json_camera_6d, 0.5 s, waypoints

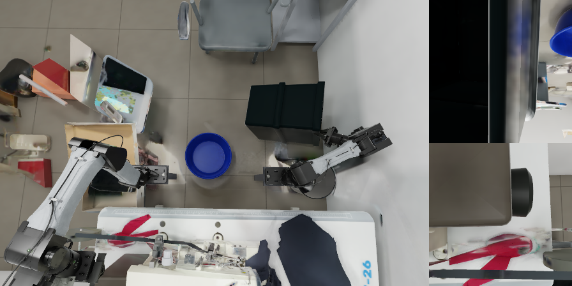R -360 354 624, -3 61 79, -100 -4 -1, 92. L 568 -55 1249, -66 -30 69, -43 90 -1, 15. Camera 1705, 0 -16 -99
{"right": {"position": [-0.360, 0.354, 0.624], "rotation": [-0.023, 0.790, -0.613, -0.999, -0.037, -0.010], "gripper": 0.092}, "left": {"position": [0.568, -0.055, 1.249], "rotation": [0.617, 0.306, 0.725, -0.432, 0.902, -0.014], "gripper": 0.015}}

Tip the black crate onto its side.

{"right": {"position": [-0.360, 0.354, 0.623], "rotation": [-0.023, 0.789, -0.614, -0.999, -0.037, -0.010], "gripper": 0.092}, "left": {"position": [0.553, -0.038, 1.264], "rotation": [0.519, 0.329, 0.789, -0.489, 0.871, -0.042], "gripper": 0.000}}
